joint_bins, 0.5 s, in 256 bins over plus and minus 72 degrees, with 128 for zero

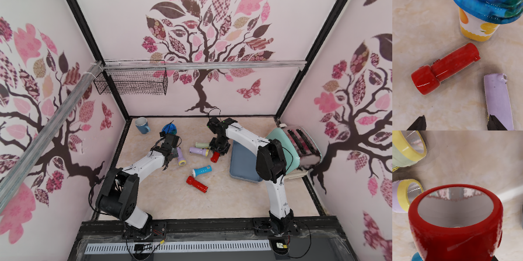R joints 33 125 108 -71 -3 60, 358 -64 98, 1 7 -100, -46 -88 -7, 37. L joints -22 89 55 -23 -22 -31, 369 222 106, 60 17 -78, 26 -96 -1, 58. Camera -125 66 879, 64 -1 -76, -2 -100 0

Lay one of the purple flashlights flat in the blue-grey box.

102 134 138 120 125 93 41 110 139 133 126 119 110 157
